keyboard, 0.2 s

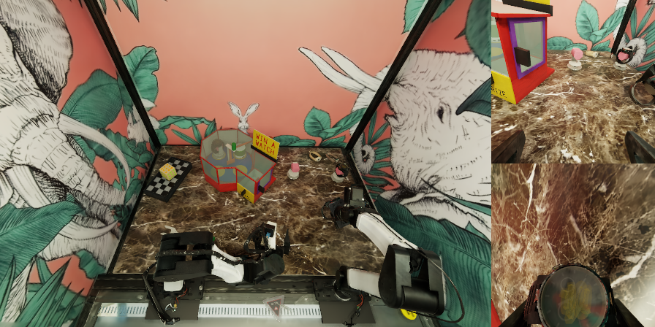R 396 817 410, 2 86 51, 39 46 -80, 68. L 120 749 301, 36 17 92, 93 -15 -34, 91. Camera 874, 1 76 65, 100 -1 0

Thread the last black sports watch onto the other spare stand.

R> a17 r1 w21 i2 q6 l6 x10
